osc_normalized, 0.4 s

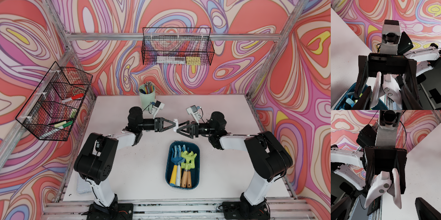R 317 -8 214, 0 100 0, 66 0 -75, 95. L 334 18 226, 1 -100 -1, -63 -2 78, 44. Camera -116 61 887, 63 -1 -77, -1 -100 0

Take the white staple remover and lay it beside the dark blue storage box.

[0.001, 0.003, -0.010, -0.003, 0.007, 0.006, -0.56, -0.003, 0.001, 0.010, -0.001, -0.003, 0.000, 0.21]
